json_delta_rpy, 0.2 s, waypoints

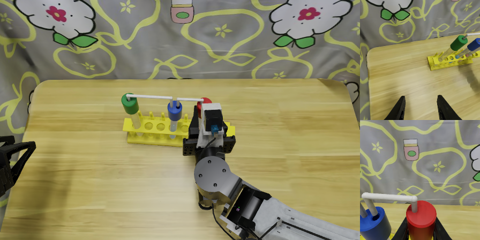R 306 -98 194, 99 -9 -10, -9 -100 -2, 31. L 257 248 274, 64 -42 -64, -43 -89 15, 45. Camera 76 -9 712, 39 -6 -92, -15 -99 0

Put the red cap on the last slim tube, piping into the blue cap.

{"right": {"position": {"x": -0.9, "y": -0.9, "z": -11.9}, "rotation": {"roll": -0.2, "pitch": 0.2, "yaw": 0.2}, "grip": 0.00}, "left": {"position": {"x": -0.1, "y": -0.1, "z": -0.1}, "rotation": {"roll": 0.0, "pitch": 0.1, "yaw": 0.0}}}
